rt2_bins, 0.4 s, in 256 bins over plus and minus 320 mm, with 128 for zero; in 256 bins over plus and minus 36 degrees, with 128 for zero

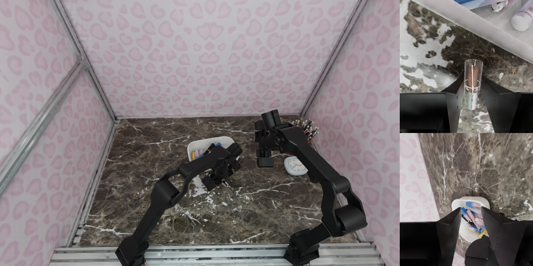R 383 -194 193, 48 14 -86, -87 1 -49, 31. L 316 -53 14, 7 -10 -99, 56 -82 12, 21. Camera -112 56 884, 64 -1 -77, -2 -100 0

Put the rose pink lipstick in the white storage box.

0 128 128 128 128 128 128 163 127 129 135 128 128 128 255
